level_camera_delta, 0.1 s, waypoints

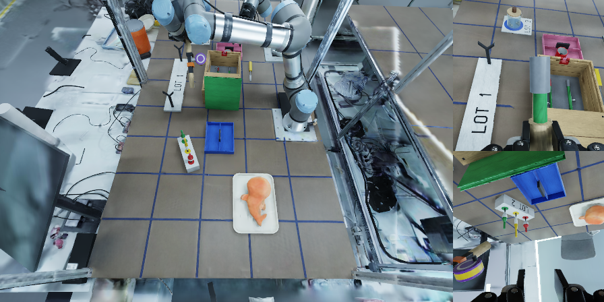R 73 604 967, -32 54 -78, 92 0 -39, 30. L -174 585 942, 10 74 66, 99 -14 1, 24. Camera 1014, 3 87 48, 100 -3 0

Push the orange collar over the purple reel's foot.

R500500500500500500501 L483498501490511539476
